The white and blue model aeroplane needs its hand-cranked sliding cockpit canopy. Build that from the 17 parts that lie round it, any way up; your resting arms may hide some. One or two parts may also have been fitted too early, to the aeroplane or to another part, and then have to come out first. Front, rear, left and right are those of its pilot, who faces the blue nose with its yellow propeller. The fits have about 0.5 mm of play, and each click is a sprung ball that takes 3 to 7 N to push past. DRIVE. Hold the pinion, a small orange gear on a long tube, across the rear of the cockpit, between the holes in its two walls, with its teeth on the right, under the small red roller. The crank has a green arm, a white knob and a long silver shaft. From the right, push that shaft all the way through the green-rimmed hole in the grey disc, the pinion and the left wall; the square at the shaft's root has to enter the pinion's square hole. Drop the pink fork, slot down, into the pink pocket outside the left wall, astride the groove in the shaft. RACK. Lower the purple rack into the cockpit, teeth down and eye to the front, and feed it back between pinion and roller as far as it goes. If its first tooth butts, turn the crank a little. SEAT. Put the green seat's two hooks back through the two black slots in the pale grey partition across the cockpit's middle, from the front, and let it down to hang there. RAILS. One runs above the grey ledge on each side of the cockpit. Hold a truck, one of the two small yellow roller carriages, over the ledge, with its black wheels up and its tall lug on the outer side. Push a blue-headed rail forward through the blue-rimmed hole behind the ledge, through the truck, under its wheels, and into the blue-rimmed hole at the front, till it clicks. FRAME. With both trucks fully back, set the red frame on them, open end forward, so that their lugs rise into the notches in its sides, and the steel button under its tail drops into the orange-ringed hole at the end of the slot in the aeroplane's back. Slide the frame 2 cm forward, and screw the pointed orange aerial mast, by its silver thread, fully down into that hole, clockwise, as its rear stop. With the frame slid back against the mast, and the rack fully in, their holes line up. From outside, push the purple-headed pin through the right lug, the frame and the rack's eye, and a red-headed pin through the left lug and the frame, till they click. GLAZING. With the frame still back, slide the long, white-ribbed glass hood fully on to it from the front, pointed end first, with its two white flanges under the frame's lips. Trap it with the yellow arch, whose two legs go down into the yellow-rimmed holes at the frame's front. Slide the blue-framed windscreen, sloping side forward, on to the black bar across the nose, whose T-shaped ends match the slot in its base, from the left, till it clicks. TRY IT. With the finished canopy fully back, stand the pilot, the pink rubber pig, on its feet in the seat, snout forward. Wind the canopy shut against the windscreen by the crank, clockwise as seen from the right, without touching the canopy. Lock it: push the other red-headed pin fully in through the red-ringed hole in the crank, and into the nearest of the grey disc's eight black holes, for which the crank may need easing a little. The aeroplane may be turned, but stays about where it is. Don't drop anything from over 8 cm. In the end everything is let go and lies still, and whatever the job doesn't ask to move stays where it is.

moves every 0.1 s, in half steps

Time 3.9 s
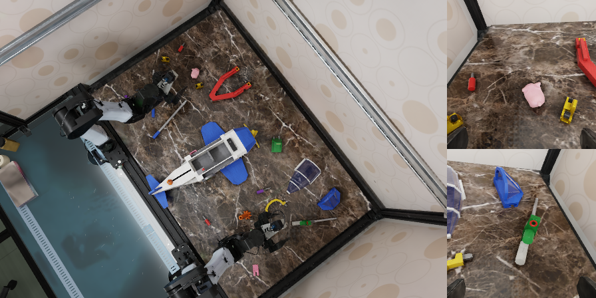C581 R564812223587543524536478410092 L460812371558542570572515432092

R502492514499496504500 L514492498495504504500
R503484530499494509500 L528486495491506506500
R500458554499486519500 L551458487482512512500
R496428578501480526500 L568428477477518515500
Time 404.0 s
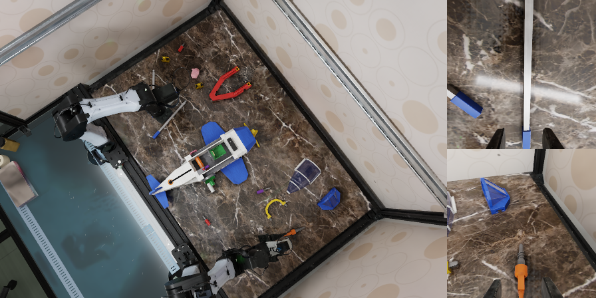C581 R567811212586540531534500406033 L445819333506600496576493435031

L499522487495498504500
L495518487495498504500
L492516484494498505500
L489512485494500505500
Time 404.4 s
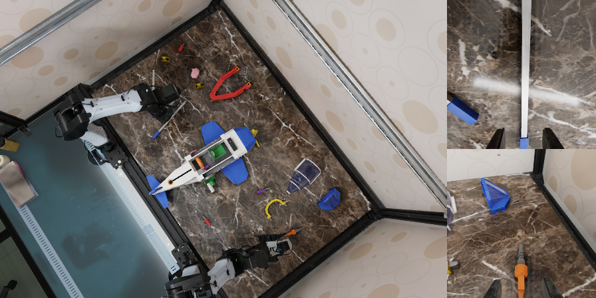C581 R567811212586540531534500406033 L446820333507600496576492436031

L489510485494500505500
L487510483494500505500
L487510483494500508500
L486510485494500508500
L486510485494500508500
L486510485494500508500
L486510485494500508500
L486510485494500508500
L486510485494500508500
L486510485494500508500
L487508488495500507500
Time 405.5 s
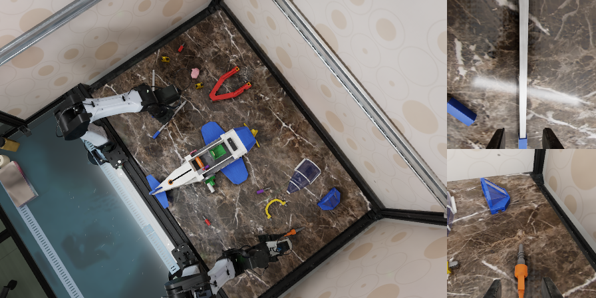C581 R567811212586540531534500406033 L446821333506600496576493436031

L485506490494498505500
L489504492
L492502494
L493502495
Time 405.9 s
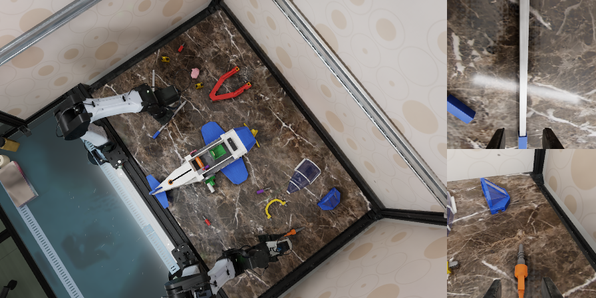C581 R567811212586540531534500406033 L446821332505600494577492436031

L492502497
L492502497
L492502497
L492502497
L492502497
L492502497
L495502497
hold
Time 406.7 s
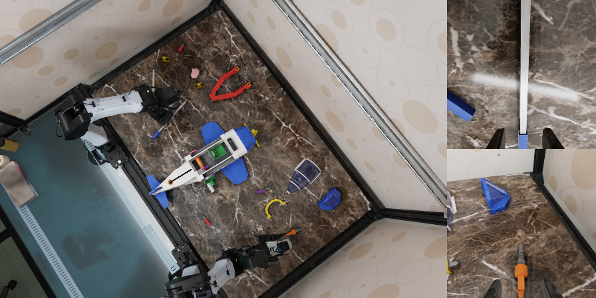C581 R567811212586540531534500406033 L445822331504600493577492436031

hold
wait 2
L501510498503500502500
L501522496505500503500
L501536496507500505500
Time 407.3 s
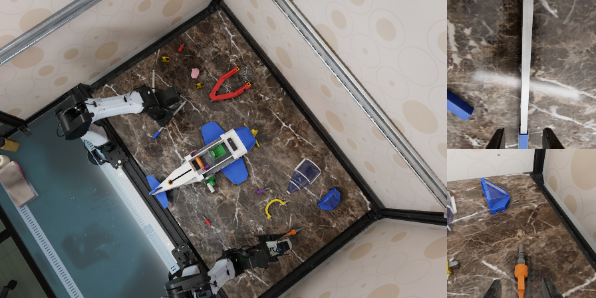C581 R567811212586540531534500406033 L444824330502600492577494437031

L507538497509500501500
L511534505513500499500
L515524510512500497500
L517520514512500497500
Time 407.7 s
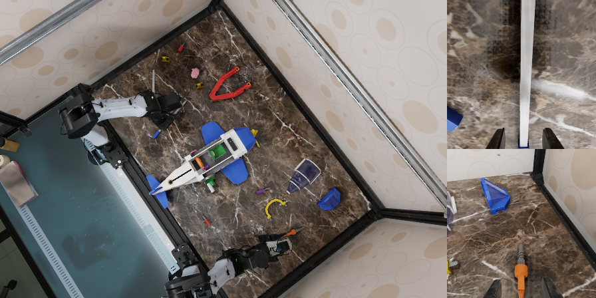C581 R567811212586540531534500406033 L443829328499600493577496436031

L515518513511500495500
L513518512510500497500
L512516511508500496500
L512514511508500496500
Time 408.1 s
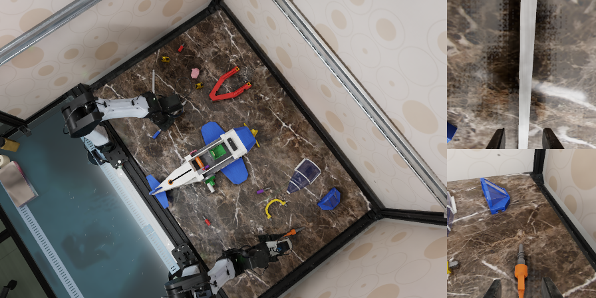C581 R567811212586540531534500406033 L444832328499600494577497437031

L511514513508500496500
L509510511508500496500
L511506513507502497500
L509502511507502497500
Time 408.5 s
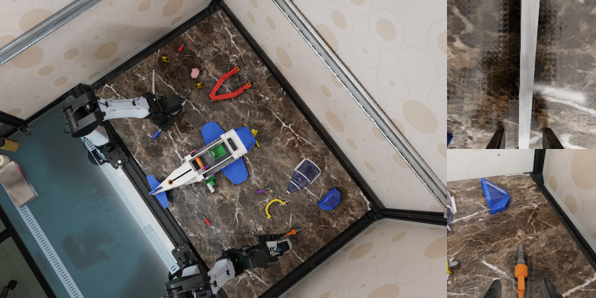C581 R567811212586540531534500406033 L444834328500600494578497437031

L509500511507502497500
L511498513508502496500
L511498513508502496500
L509498511508502496500
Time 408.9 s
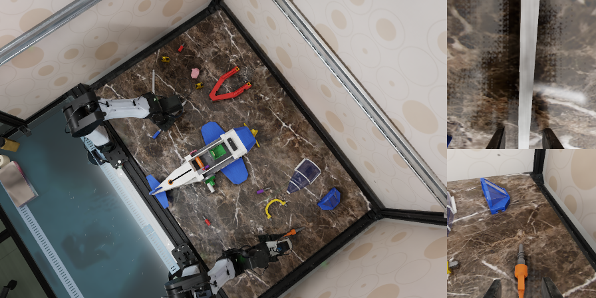C581 R567811212586540531534500406033 L444834328500600494578497437031

L509498511507502497500
L507498510507502497500
L507498510507502497500
L507498510507502497500
L507498510507502497500
L507498510507502497500
L507498510507502497500
L507498507
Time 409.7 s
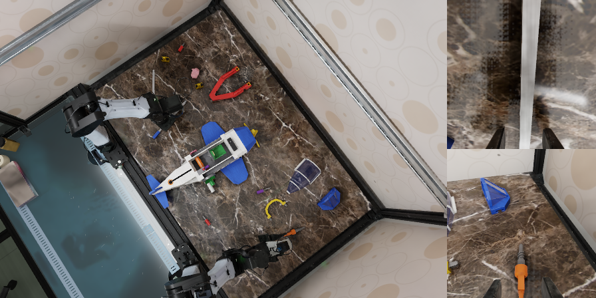C581 R567811212586540531534500406033 L444834329500600496577497437031

L505498503
L503498502
L503498502
L503498502
L503498502
L503498500
L503498500
L502498501
L503498502
L503498502
L503498502
hold
L503498502
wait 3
L502498501500500500495
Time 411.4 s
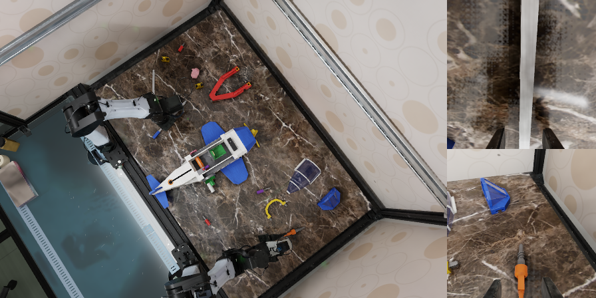C581 R567811212586540531534500406033 L445834330501600497577498436030

L502498501500500500495
L502498501500500500494
L502498501500500500494
L502498501500500500494
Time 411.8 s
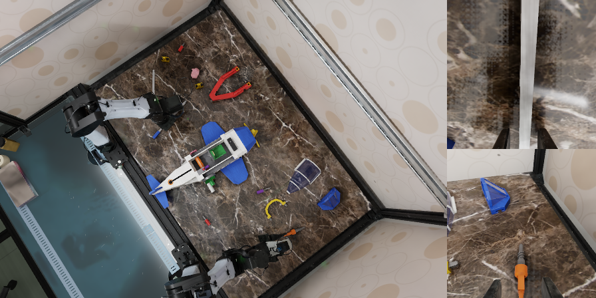C581 R567811212586540531534500406033 L445834330501600497577498436022

L503498500500500500494
L502498501500500500494
L503498500500500500494
L502498501500500500494
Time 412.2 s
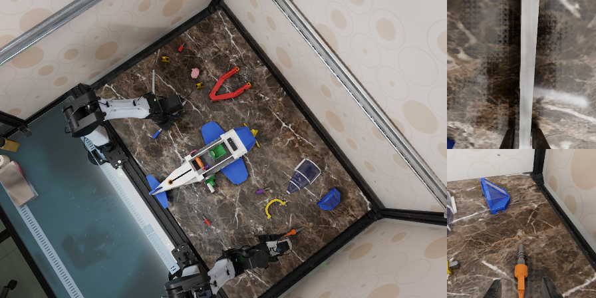C581 R567811212586540531534500406033 L445834330501600497577498436013

L502498501500500500495
L502498501500500500495
L502498501500500500495
L502498501500500500495
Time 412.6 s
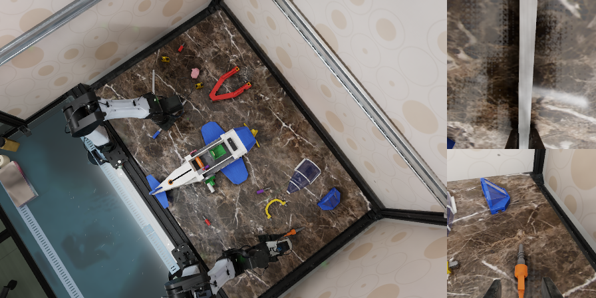C581 R567811212586540531534500406033 L445834330501600497577498436008

L503498500500500500495
L500498500500500500495
L500500500500500500507
hold
